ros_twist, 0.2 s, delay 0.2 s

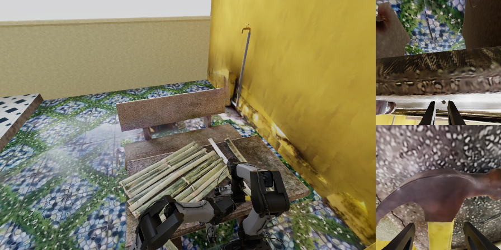R 208 -319 26, -4 -10 -99, 96 -29 -1, 64. L 189 -143 20, 54 -8 -84, 14 99 0, 18. Camera -226 77 901, 78 -23 -59, -29 -96 0

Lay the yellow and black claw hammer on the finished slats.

right_twist: {linear: {x: 0.000, y: 0.000, z: 0.000}, angular: {x: 0.00, y: 0.00, z: 0.00}}
right_gripper: {position: 0.024}
left_twist: {linear: {x: 0.000, y: 0.002, z: 0.000}, angular: {x: -0.04, y: -0.03, z: 0.01}}
left_gripper: {position: 0.000}
